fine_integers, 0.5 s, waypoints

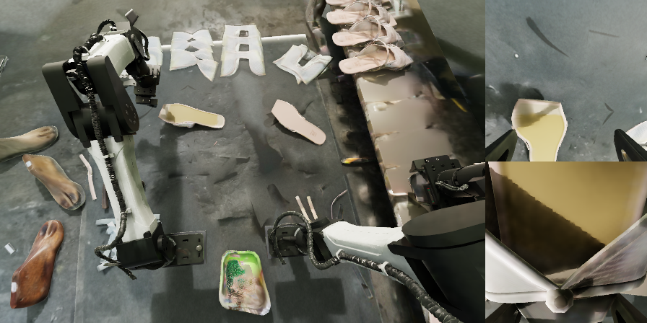R 110 -482 269, 7 -23 -97, -100 -7 -5, 82. L 532 271 127, 15 7 -99, 99 -8 15, 94. Camera 59 -1 745, 29 -6 -95, -7 -100 4
10996,-48233,26859,21902,-20544,3100,8203,53200,27120,12659,22570,20954,2532,9370

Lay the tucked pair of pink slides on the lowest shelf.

9359,-48617,23052,21386,-20798,1649,5142,50692,27349,10117,23780,21468,1781,9398
